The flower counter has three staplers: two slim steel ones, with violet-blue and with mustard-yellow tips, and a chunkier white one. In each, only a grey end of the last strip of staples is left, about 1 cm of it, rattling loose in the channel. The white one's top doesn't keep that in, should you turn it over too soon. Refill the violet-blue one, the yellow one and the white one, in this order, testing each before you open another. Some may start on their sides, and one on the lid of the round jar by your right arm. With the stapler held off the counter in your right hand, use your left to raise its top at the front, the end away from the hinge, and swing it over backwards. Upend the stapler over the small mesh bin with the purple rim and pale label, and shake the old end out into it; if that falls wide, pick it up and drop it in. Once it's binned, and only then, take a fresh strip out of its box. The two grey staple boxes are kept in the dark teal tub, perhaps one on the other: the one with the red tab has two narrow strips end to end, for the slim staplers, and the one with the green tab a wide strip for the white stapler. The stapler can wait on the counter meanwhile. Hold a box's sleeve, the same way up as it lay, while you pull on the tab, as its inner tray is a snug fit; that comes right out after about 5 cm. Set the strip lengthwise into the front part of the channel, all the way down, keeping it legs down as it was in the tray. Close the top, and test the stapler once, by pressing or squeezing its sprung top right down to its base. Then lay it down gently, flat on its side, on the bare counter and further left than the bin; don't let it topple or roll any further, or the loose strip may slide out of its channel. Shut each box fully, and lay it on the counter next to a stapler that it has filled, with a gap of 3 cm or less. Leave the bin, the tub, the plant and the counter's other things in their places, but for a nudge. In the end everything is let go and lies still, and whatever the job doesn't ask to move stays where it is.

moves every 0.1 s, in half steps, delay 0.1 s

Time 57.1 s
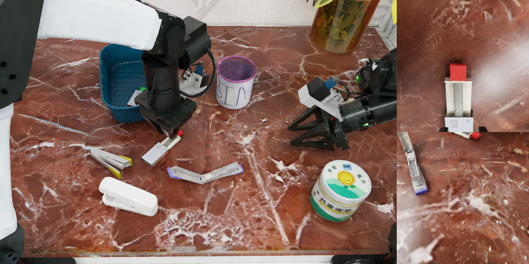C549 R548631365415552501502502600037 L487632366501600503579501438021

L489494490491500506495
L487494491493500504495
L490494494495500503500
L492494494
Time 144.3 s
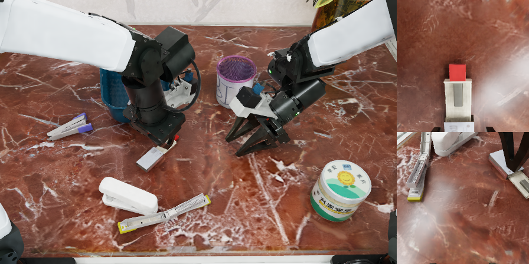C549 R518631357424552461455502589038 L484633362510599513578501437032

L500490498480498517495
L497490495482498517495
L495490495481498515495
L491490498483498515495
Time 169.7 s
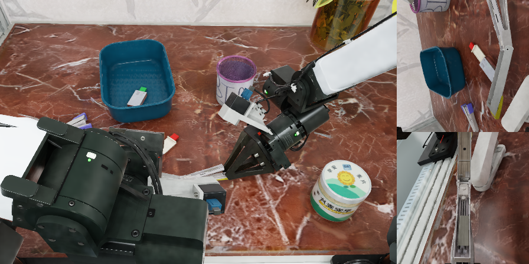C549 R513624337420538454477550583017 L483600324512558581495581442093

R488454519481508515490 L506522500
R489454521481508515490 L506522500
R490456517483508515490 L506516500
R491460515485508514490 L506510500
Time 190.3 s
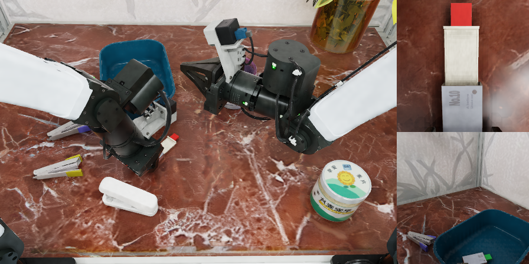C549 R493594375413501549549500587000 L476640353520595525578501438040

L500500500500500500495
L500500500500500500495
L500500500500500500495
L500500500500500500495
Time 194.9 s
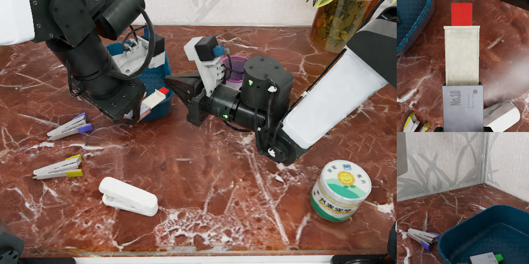C549 R486602375413502549549500587000 L473604353519595523578500437030

L525500527
L522500521
L522498521
L522500521
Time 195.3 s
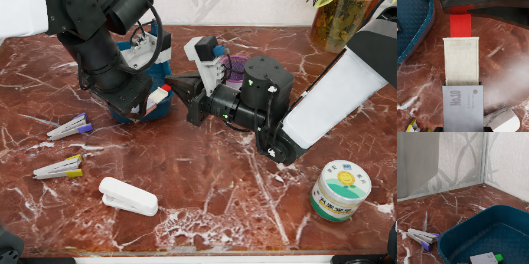C549 R486602375413501549549500587000 L475604355519595523578500437030

L525500525
L525502525
L520500522
L517500516
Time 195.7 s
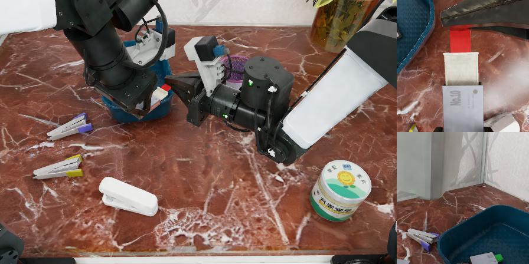C549 R486602375413501549549500587000 L476604357519595523578500437030

L513500511
L513500511
L513502511
L513502511
L511502510
L508500506
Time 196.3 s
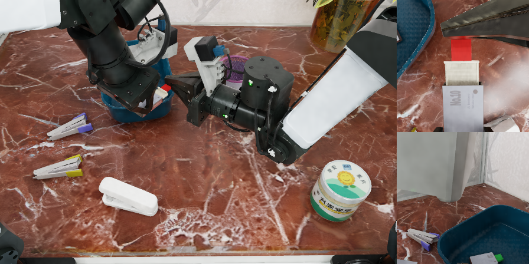C549 R486602375413501549549500587000 L477604358519595524578500437030

L505498503
hold
hold
hold
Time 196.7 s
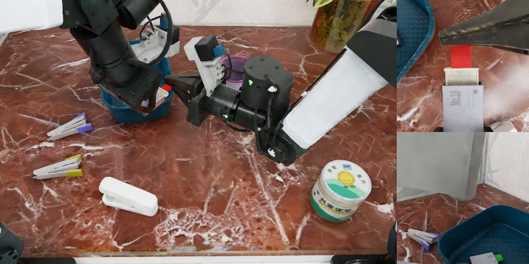C549 R486602375413501549549500587000 L478604358520595524578500437030

hold
L502500501
L503500503
L505500505
L503502505
L503502503
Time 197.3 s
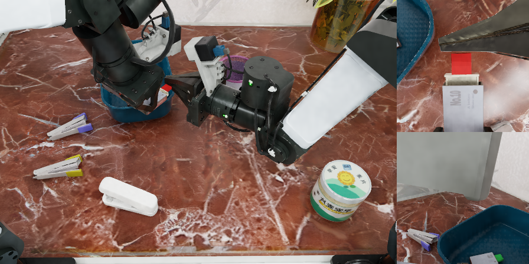C549 R486602375413501549549500587000 L479604359520595525578500437030

L503502503
L503500505
L503500505
hold
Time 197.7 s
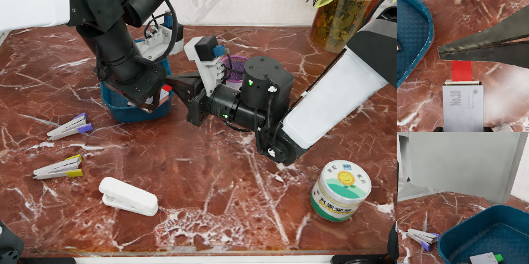C549 R486602375413501549549500587000 L480604360520595525578500437030

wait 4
L497502497
L497502497
L497502497
L497502497
L498502499
L497502497
L498502499
L498502499
L489502488
L483502480
R525500485498500500514 L483502480
R552500470496500501506 L485500481
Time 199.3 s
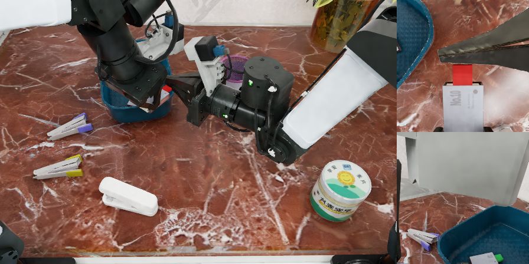C549 R486602375413501549549500587002 L480604360520595524578500437030

R572500457495498503500 L489498488
R558484467498498507500 L491500490
R534472479487496514500 L491502490
R519476485471492518500 L491502490
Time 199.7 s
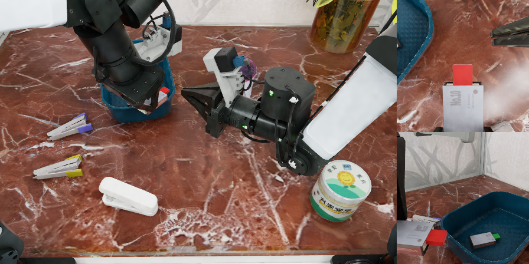C549 R494604370413504549549504587003 L479604359520595524578500437030

R519484487458490521506 L492500494
R520498489447490519506 L495498497
R517510485442488517506
R516512483440486517500
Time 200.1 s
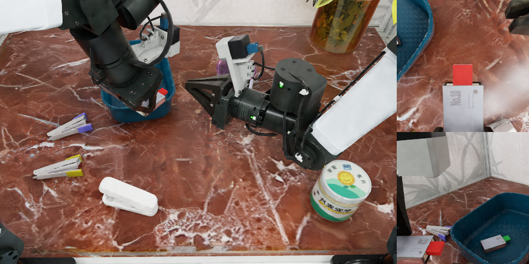C549 R496601370411502545545522587007 L478604358520595524578500437030

R516510482438486518505
R516508483438488518500
R514506482439486519505
R514506482441486519500
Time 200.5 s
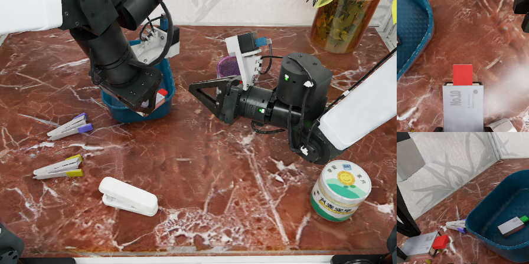C549 R498602370409506540537549579013 L478604358520595524578500437030

R515504484441486519505
R513502484441486519500
R513500484441486519506
R511498485441486519500
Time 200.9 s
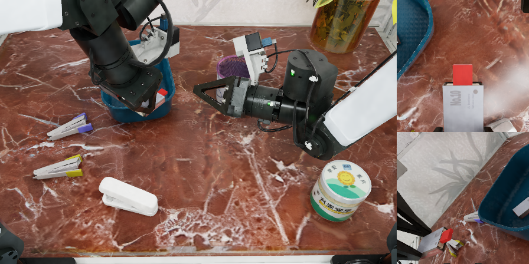C549 R500603369406507533527575561020 L478604358520595524578500437030

R511498485441488521505
R511498487443488520500
R512498489443488520505
R512500491443486520500
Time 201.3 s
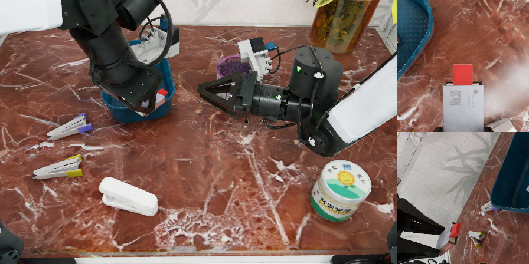C549 R502603368404506527516591539026 L478604358520595524578500437030

R510500489443486520505
R510496489446486522500
R500492492455488518505
R492488494467490515500
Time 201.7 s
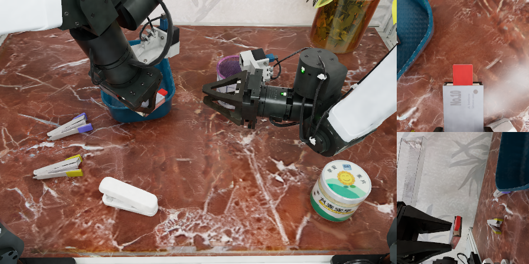C549 R503604367403504522507599515032 L478604358520595524578500437030

R484488496474492513500
R483492498478494512500
R487496497484496508500
R490496494491496504500
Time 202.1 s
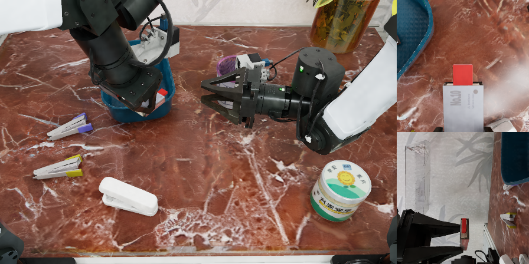C549 R502603368402501520501600501034 L478604358520595524578500437030

R494492493
R494494493
R496494493
R496494493
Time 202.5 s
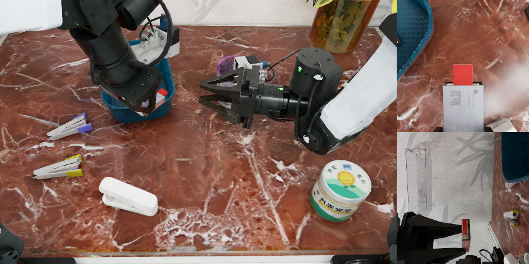C549 R501603368402500519500600498034 L478604358520595524578500437030

R497494495
R499496496
R499496496
R500496498
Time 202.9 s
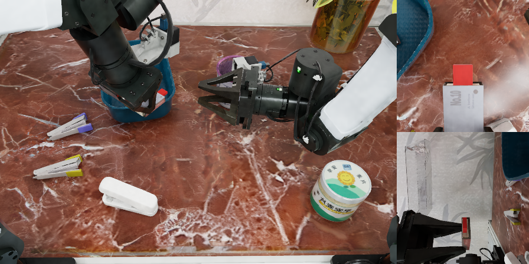C549 R501603368402500518500600498034 L478604358520595524578500437030

hold
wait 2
R471498501
R449500501500500502500
R435502504
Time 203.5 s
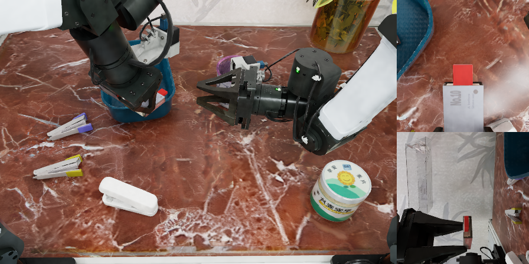C549 R497601366401499515499600500034 L478604358520595524578500437030

R452516512496506501500
R470522520493510498500
R479520522493512498500
R477514522495510497500
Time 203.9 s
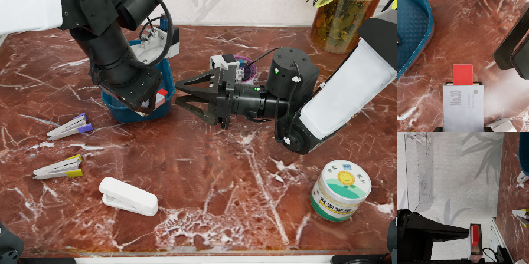C549 R490601365401497514497600501034 L478604358520595524578500437030

R476518520495508497500
R478524520493508496500
R484528518492508494500
R485528516490506494500
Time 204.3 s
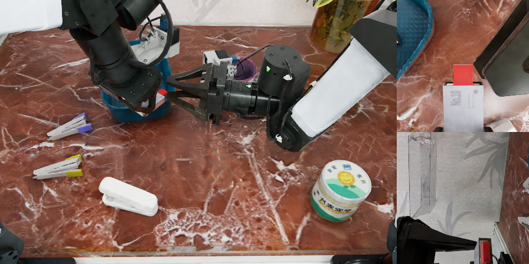C549 R486600367401496515496600502034 L478604358520595524578500437030

R485526516492506494500
R487526516492506494500
R491526515492506494500 L504500499
R493526514493506496495 L506500499
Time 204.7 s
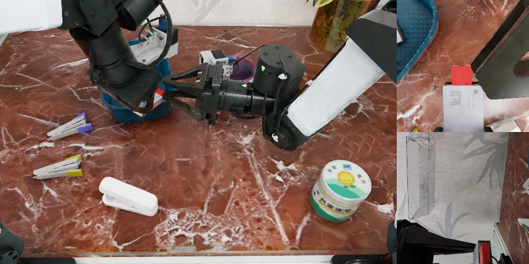C549 R485600367401496515497600502034 L477604358518595525578502438030

R495524514493506496495 L508500498
R495524514493506496495 L508500498
R495520514495506495500 L506498500
R497518513495506495500 L506498500
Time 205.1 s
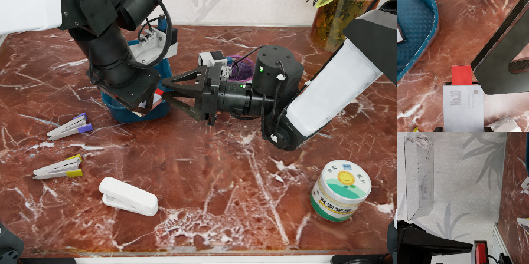C549 R485601367401497515497600501028 L477604358517595525579502438030

R498516509495506497500 L508498500
R500514506495504497500 L510498498
R501512506495504497500 L510498498
R502506501498500499495
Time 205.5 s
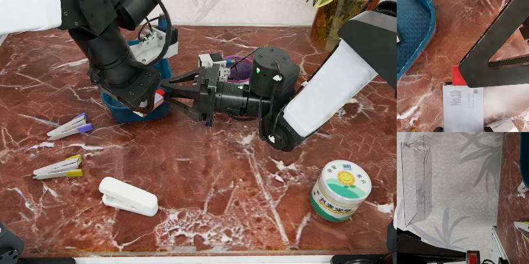C549 R484603369402499518499600499028 L478604358520595524578499438030

R503496497500498500495 L493500504503498505500
R503494495502498501495 L489502505503496505500
R503492495 L489502505503496505500
R503492495 L491502504503498505500
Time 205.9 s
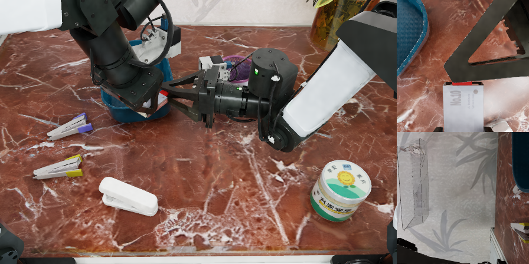C549 R484604369402500519500600498022 L479604358522595524577498437030

R503492495 L491502504501498506500
R503492495 L492504502
R503492495 L494504501
R501494498502498501495 L496504499
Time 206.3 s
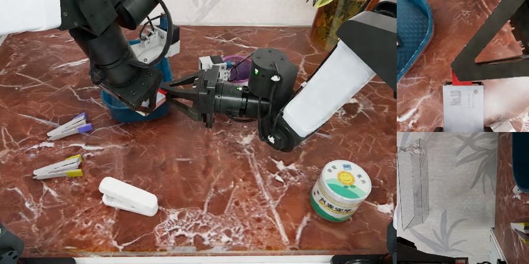C549 R484604369402500519500600498021 L478604358520595525578500437030

R501494498502498501495 L498504499
R501494498 L498504499
R501494498
R501494498
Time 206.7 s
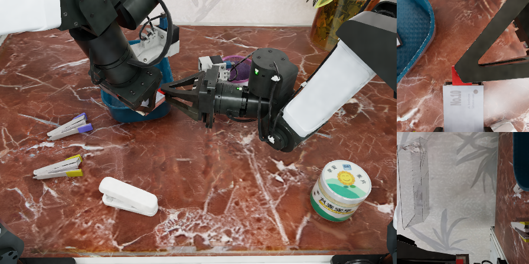C549 R484604369402500518499600498017 L478604358520595526578500437030

R501496498
R500496500500500500495
R500498500500500500495
hold
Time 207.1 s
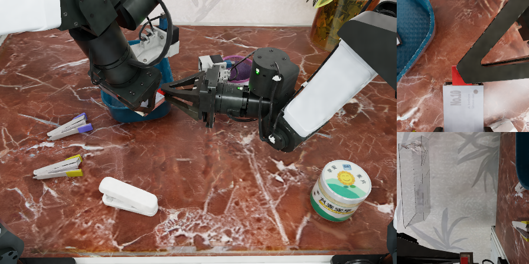C549 R484603368402499518499600499012 L478604358520595525578500437030

hold
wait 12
R500500500500500500495
R500500500500500500495
hold
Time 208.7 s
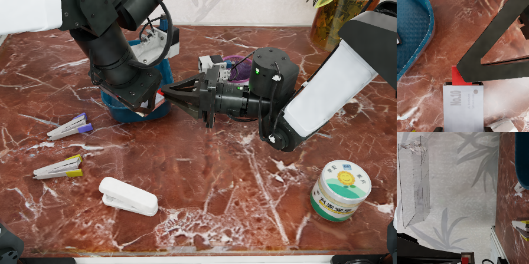C549 R484604368402500518499600498006 L478604358519595525578500437030

R500494500
R500496500
R500496500
R500496500502500501496
R500496500
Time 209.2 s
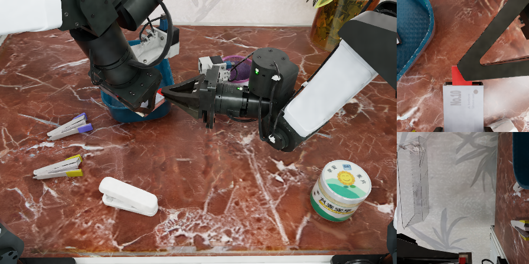C549 R484604368402500518500600497003 L478604358519595525578500437030

R500494500
R500494500
R500494500
R500494500502500501508
R500496500
R503494505
R506494509
R506494507
R504496507
R503496505
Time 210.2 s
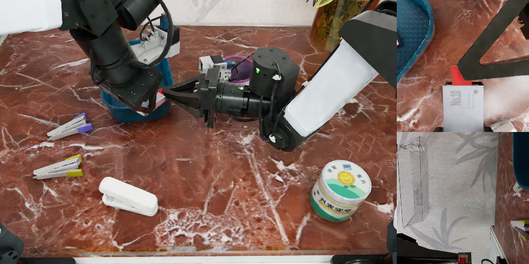C549 R485604369402500518500600498003 L478604358520595525578500437030

R501496506
R501496506
R501496506
R501496506
R501496506
R501496504
R501498504 L497500497
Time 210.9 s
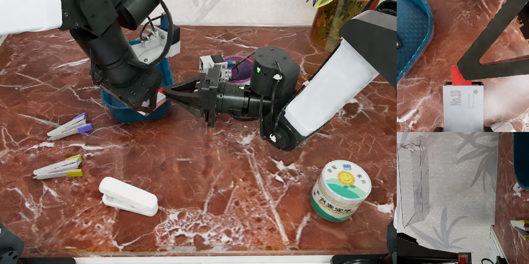C549 R485604369402500517500600498003 L479604358521595525578500437030

R499498504 L497500497
R499498504 L497500497
R499498504
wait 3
L498502499
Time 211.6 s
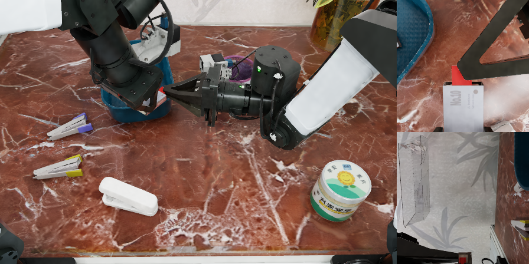C549 R485603369401500517499600498003 L479604359521594526578500437030

hold
R497500497
R495500495
R495500495
R497500495
R497500495500502500519
R497500495500502500519
R497502497500502500512
R499506496 L508496508505500495500
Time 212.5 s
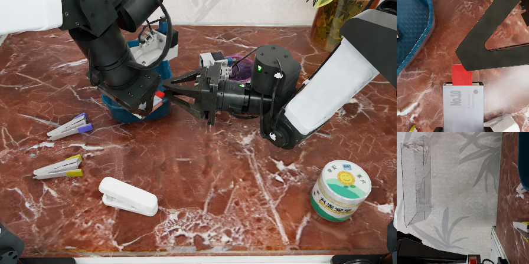C549 R485602370402498518498600500022 L477605357517596523578501437030

R499508496 L511494510505500495500
R499512494 L511494512506500492500
R522512488 L511494512506500492500
R544512485 L511494510505500495500
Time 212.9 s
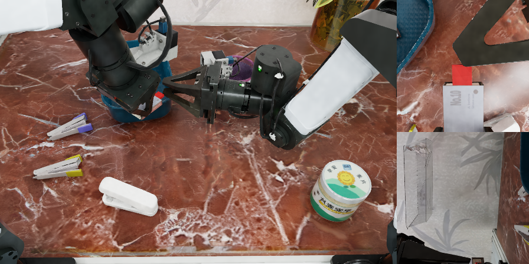C549 R485602370402498519498600500022 L477605357517596523578501437030

R552512485 L507496504
R553504489498496499512 L504496501
R545502491500494498512 L502498500
R540504486500492498507 L502498500
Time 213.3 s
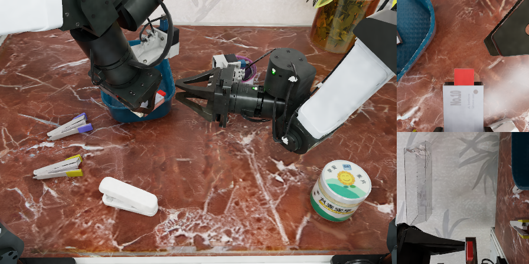C549 R491602369402499520499600499030 L478604358519595525578501437030

R533506485498492499500
R528508487498492499500
R526510487497492497500
R526508487497492497500
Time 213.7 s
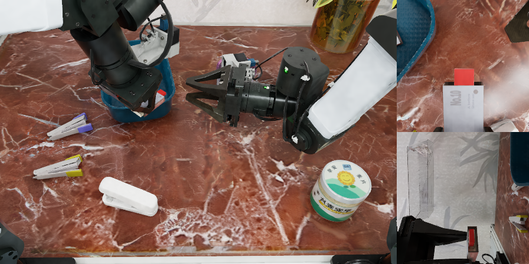C549 R496602368402498519498600499034 L478604358519595525578501437030

R526508487497494497500
R524512488497494497500
R518516489497494497500
R512516491497494497500
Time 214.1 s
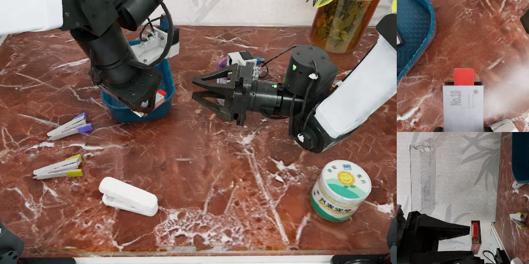C549 R499601368402498518498600500034 L478604358519595525578501438030

R508514492497496497500
R508514492497496497500
R508514492
R508514492
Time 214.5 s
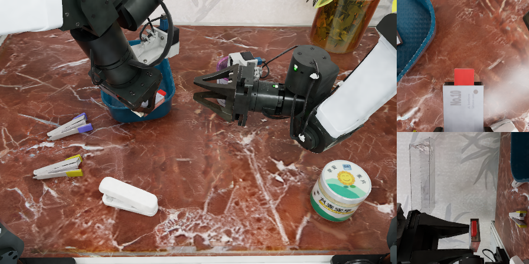C549 R499601368402498517498600500034 L478604358519595525578501438030

R507512494
R503508497
R501506498
R501506498
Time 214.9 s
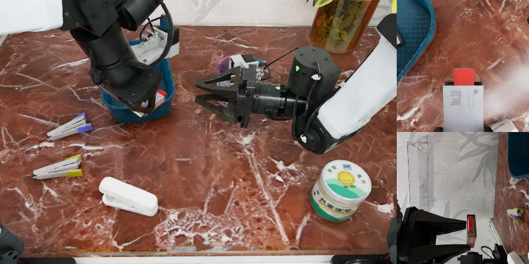C549 R500602367401499516499600499034 L478604358519595525578501438030

R500506500
hold
hold
hold
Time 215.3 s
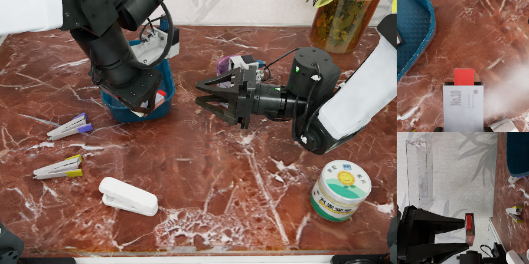C549 R500602367401500516499600499034 L478604358519595525578501438030

hold
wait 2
R470504503500504502500
R448506505499506502500
R432508509499508504500
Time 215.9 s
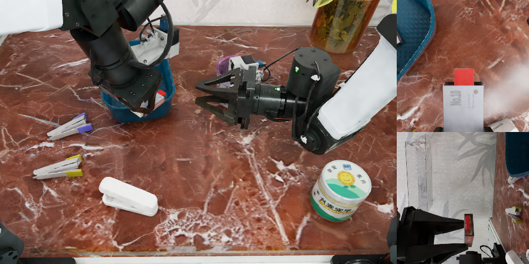C549 R499603367401500516500600499034 L478604358519595525578501438030

R445506510499508504500
R463500516499510504500
R474496519501510504500
R467494517501506504500
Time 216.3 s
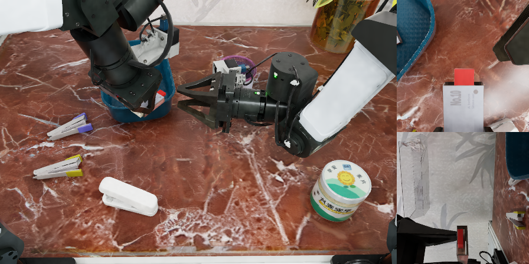C549 R491604367402500518499600499034 L478604358519595525578501438030

R462498514
R463502509
R475506506
R479510505
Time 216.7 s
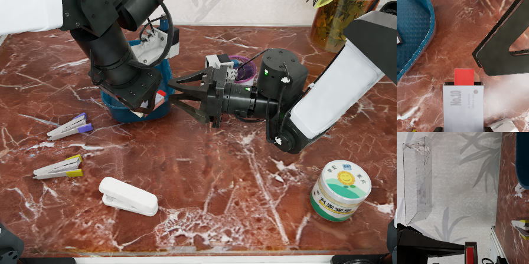C549 R487603368402498518498600501034 L478604358519595525578501438030

R479510507
R479510505
R483508504
R488510503496502499495
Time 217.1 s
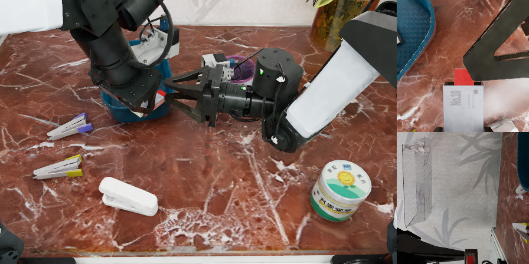C549 R486603369402498519498600500034 L478604358519595525578501438030

R490510502496502499495
R490508502496502499495
R490508501
R490506502
